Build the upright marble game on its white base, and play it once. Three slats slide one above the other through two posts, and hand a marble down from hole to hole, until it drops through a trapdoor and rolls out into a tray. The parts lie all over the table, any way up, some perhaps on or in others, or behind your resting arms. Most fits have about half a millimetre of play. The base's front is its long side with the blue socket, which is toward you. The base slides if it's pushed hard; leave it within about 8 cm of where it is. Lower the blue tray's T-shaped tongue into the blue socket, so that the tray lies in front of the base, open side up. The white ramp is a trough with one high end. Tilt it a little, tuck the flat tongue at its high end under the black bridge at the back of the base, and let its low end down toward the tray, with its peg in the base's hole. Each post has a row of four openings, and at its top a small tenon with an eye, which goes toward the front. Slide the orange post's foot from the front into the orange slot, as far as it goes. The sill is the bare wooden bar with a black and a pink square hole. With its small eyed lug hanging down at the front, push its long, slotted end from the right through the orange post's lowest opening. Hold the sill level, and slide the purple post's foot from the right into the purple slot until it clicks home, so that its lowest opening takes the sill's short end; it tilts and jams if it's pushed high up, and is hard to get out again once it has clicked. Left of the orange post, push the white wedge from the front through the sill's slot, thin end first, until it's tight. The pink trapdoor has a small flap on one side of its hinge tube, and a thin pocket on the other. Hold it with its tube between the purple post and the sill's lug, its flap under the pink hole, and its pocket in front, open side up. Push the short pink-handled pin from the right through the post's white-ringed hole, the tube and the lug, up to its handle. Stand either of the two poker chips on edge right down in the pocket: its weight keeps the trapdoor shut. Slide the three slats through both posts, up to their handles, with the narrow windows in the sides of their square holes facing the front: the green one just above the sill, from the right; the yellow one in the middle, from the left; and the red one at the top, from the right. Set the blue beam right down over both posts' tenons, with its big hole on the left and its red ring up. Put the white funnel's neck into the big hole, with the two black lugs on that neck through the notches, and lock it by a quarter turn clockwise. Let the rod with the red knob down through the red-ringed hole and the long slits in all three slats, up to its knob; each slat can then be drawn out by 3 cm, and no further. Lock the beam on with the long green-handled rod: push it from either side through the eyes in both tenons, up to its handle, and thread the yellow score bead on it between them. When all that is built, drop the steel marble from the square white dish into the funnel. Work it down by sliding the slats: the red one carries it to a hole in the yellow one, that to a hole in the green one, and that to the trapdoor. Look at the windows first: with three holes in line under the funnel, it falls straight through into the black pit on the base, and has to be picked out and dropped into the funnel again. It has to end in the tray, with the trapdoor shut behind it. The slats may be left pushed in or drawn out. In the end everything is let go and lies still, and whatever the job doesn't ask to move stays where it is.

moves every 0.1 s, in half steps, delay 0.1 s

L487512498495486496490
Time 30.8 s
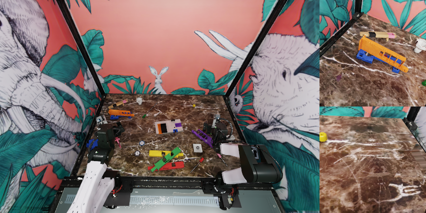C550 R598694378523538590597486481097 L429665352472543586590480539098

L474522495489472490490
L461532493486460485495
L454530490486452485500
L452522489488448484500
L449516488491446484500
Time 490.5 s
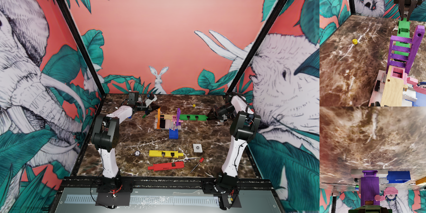C550 R588693386435576499499498400016 L501673394592530524525500403000

R505492509 L482610485462486518500
R505492509 L482610485462486518500
R505492509 L482610485462486518500
R505492509 L482610485460486519500
R505492509 L482610485460486519500
R505494509 L482610485460486519500
R504494507 L482610485462486518500
R504494507 L482610485460486519500
R504494507 L482610485462486518500
R504494507 L482610485462486518500
R504494507 L482610485460486519500
R504494507 L482610485460486519500
R503496505 L482610485462486518500
R504498502 L482610485462486518500
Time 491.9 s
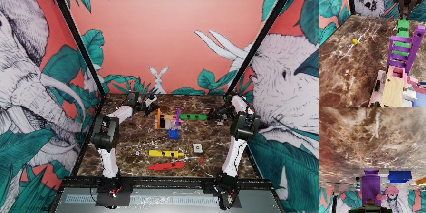C550 R588692387435576500499499400016 L501673394592530524525500403000

R504500502 L482610485462486518500
L482610485460486519500
R502500496500504500490 L482610485462486518500
R502502492501508502490 L482610485462486518500
R502504487499510503490 L482610485460486519500
R503496489501508502490 L482610485460486519500
R504480500509504499490 L482610485460486519500
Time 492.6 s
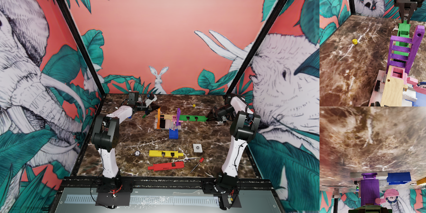C550 R587695385434575498497494400016 L501673394592530524525500403000

R505472504511502498490 L482610485462486518500
R504474502511502498490 L482610485462486518500
R504476500509502499490 L482610485460486519500
R504476500509502499490 L482610485460486519500
R504476500509502499490 L482610485462486518500
R502476499509502499490 L482610485460486519500
R502478499509502499490 L482610485462486518500
R502478499506502499490 L482610485462486518500
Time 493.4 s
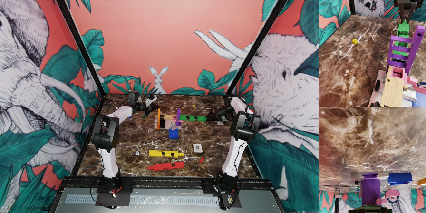C550 R587695385434575499496495400016 L501673394592530524525500403000

R503478498506502499490 L482610485460486519500
R504478500506502499490 L482610485462486518500
R504478500506502499490 L482610485462486518500
R504478500506502499490 L482610485460486519500
R504478500506502499490 L482610485460486519500
R506478499506502499490 L482610485460486519500
R506478499507502500490 L482610485460486519500
R503480498506502499490 L482610485460486519500
R502480499506502499490 L482610485460486519500
R502484499 L482610485462486518500
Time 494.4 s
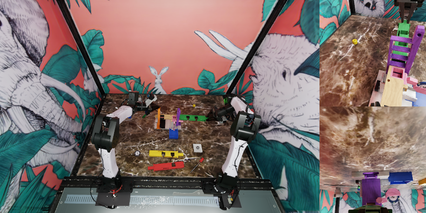C550 R587694386434575500496496400016 L501673394592530524525500403000

R502486499 L482610485460486519500
R503488498 L482610485460486519500
R503488498 L482610485460486519500
R503488498 L482610485460486519500
R502488496 L482610485462486518500
R503488498 L482610485462486518500
R502488496 L482610485460486519500
R502488499 L482610485460486519500
R502488499 L482610485462486518500
R503486498 L482610485460486519500
R503488498 L482610485460486519500
R503488498 L482610485462486518500
R502488499 L482610485460486519500
R502488499 L482610485460486519500
R502488499 L482610485460486519500
R503488498 L482610485460486519500
R503488498 L482610485460486519500
R502488499 L482610485462486518500
R502490499 L482610485460486519500
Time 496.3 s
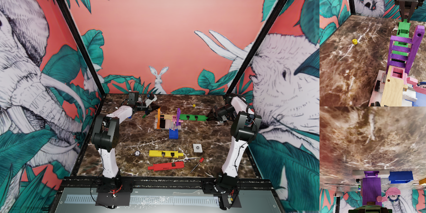C550 R587693386434575501495497400016 L501673394592530524525500403000

R502492499 L482610485460486519500
R502492499 L482610485460486519500
R502492499 L482610485460486519500
R502494499 L482610485460486519500
R502496499 L482610485460486519500
L482610485460486519500
L482610485460486519500
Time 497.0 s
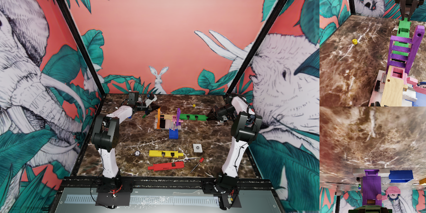C550 R587692385435576502495498400016 L501673394592530524525500403000

L482610485462486518500
L482610485462486518500
L482610485460486519500
L482610485460486519500
L482610485460486519500
L482610485460486519500
L482610485460486519500
L482610485460486519500
L482610485460486519500
L482610485460486519500
L482610485460486519500
L482610485460486519500
L482610485460486519500
R500498500 L482610485460486519500
R498498501 L482610485460486519500
R497496502502498499490 L482610485460486519500
R495496503 L482610485462486518500
R494494506 L482610485460486519500
R494492506504498500490 L482610485460486519500
R496494505 L482610485460486519500
R497494506 L482610485460486519500
R496494505 L482610485460486519500
R498498504 L482610485460486519500
R498498504 L482610485460486519500
R498498504 L482610485460486519500
R497498502 L482610485460486519500
R498498504 L482610485460486519500
R498498504 L482610485460486519500
R498498504 L482610485460486519500
R498498504 L482610485460486519500
R498498504 L482610485460486519500
R498498504 L482610485460486519500
L482610485460486519500
L482610485460486519500
L482610485462486518500
L482610485460486519500
L482610485460486519500
L482610485460486519500
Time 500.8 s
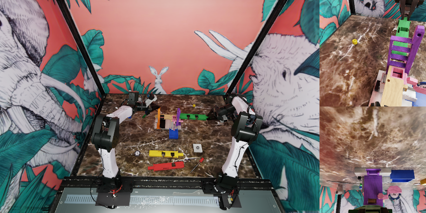C550 R587692386435575503495500400016 L501673394592530524525500403000

L482610485460486519500
L482610485460486519500
L482610485460486519500
L482610485460486519500
R499500498 L482610485460486519500
R497502499 L482610485460486519500
R495502499 L482610485460486519500
R495502499500498500490 L482610485460486519500
R495502499 L482610485460486519500
R496502498 L482610485460486519500
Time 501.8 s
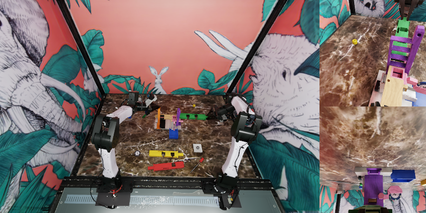C550 R586691387435576504495501400016 L501673394592530524525500403000

L482610485460486519500
L482610485460486519500
L482610485460486519500
L482610485460486519500
L482610485460486519500
L482610485460486519500
L482610485460486519500
L482610485460486519500
R494500497 L482610485460486519500
R488500495 L482610485460486519500
R488500495 L482610485460486519500
R486498496497502499490 L482610485460486519500
R486498496 L482610485460486519500
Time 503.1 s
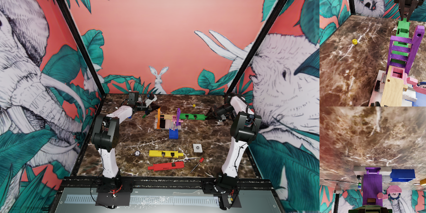C550 R585691386434575503496501400016 L501673394592530524525500403000

R488498495 L482610485460486519500
R489500497 L482610485462486518500
R490500499 L482610485460486519500
R490500499 L482610485460486519500
R495500499 L482610485460486519500
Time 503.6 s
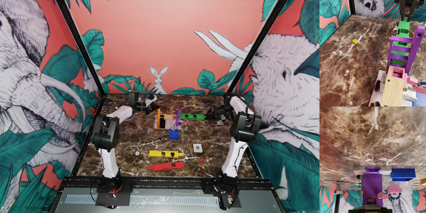C550 R584691386435576503496500400016 L501673394592530524525500403000

R496500498 L484610484460486519500
L484610484460486519500
L482610485460486519500
L482610485460486519500
L482610485460486519500
L482610485460486519500
L482610485460486519500
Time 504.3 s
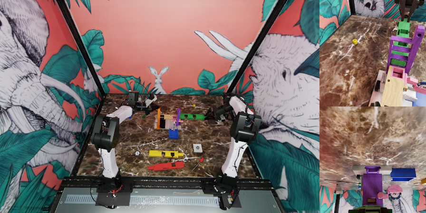C550 R583691386435576503495500400016 L501673394592530524525500403000

L484610484460486519500
L482610485460486519500
R496498500499500498509 L482610485460486519500
R490498499 L484610484460486519500
R490498499 L484610484460486519500
R488498500 L482610485460486519500
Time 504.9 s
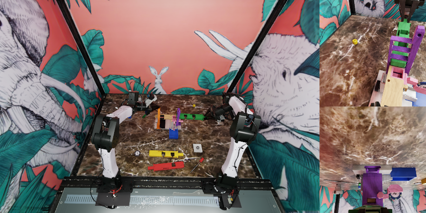C550 R582691386435576503496500400016 L501673394592530524525500403000

R488500500 L482610485460486519500
R487500501 L484610484460486519500
R487500501 L484610484460486519500
R485500502 L482610485460486519500
R487502501 L482610485460486519500
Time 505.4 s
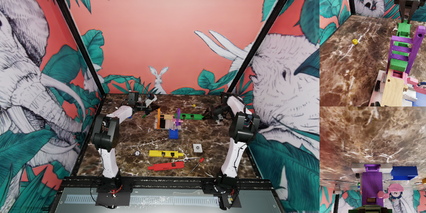C550 R579691386435576503496500400016 L501673394592530524525500403000

R487502501 L484610484460486519500
R485502502 L482610485460486519500
R487500501 L484610484460486519500
R485500502 L482610485460486519500
R485500502 L482610485460486519500
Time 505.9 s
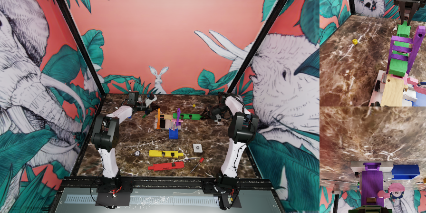C550 R576691386435576503496500400016 L501673394592530524525500403000

R487502501 L482610485460486519500
R485502502 L484610484460486519500
R485502502 L484610484460486519500
R485502502 L482610485460486519500
R485500502 L482610485460486519500
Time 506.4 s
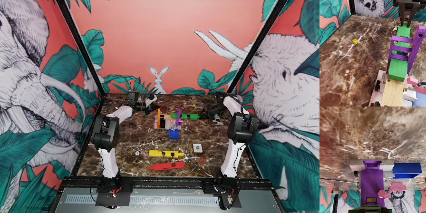C550 R573691386435576503495500400016 L501673394592530524525500403000

R485500502 L482610485460486519500
R486500504 L484610484460486519500
R485502502 L482610485460486519500
R485502502 L482610485460486519500
R488502503 L482610485460486519500
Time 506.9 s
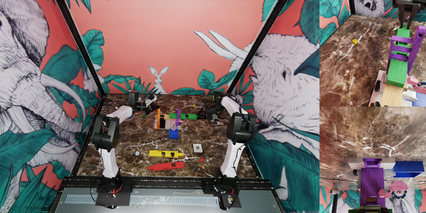C550 R569691386436576503496500400016 L501673394592530524525500403000

R486500504 L482610485460486519500
R483500503 L482610485460486519500
R485500502 L482610485460486519500
R485500502 L484610484460486519500
R486502504 L484610484460486519500
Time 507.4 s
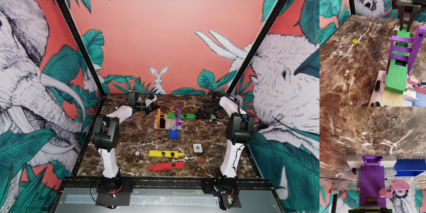C550 R566691387436576502496499400016 L501673394592530524525500403000

R486502504 L484610484460486519500
R486502504 L482610485460486519500
R483500503 L482610485460486519500
R486500504 L482610485460486519500
R485500502 L484610484460486519500
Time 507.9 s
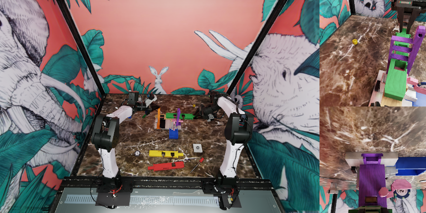C550 R563691387436576502495499400016 L501673394592530524525500403000

R486500504 L484610484460486519500
R486500504 L482610485460486519500
R486500504 L482610485460486519500
R484502505 L482610485460486519500
R486500504 L484610484460486519500
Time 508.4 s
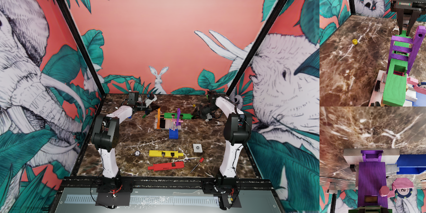C550 R560691387436576502495499400016 L501673394592530524525500403000

R484500505 L484610484460486519500
R484500505 L482610485460486519500
R486500504 L482610485460486519500
R486500504 L484610484460486519500
R486500504 L482610485460486519500
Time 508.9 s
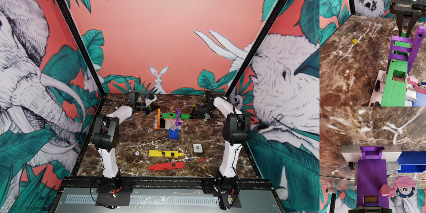C550 R556691387435576502495499400016 L501673394592530524525500403000

R486500504 L482610485460486519500
R490500503 L484610484460486519500
R496500505 L482610485460486519500
L482610485460486519500
L484610484460486519500
